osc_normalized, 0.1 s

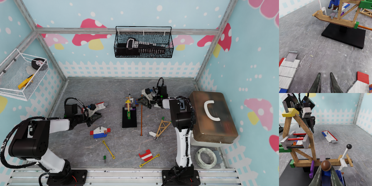R 433 -69 108, -2 99 -10, 100 3 0, 14. L 344 181 69, 46 -75 -47, -86 -52 -1, 16. Camera -117 -75 883, 63 -1 -78, 0 -100 1

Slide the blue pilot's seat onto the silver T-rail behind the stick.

[0.000, 0.000, 0.000, 0.000, 0.000, 0.000, 1.00, 0.000, 0.000, 0.000, 0.000, 0.000, 0.000, 0.66]
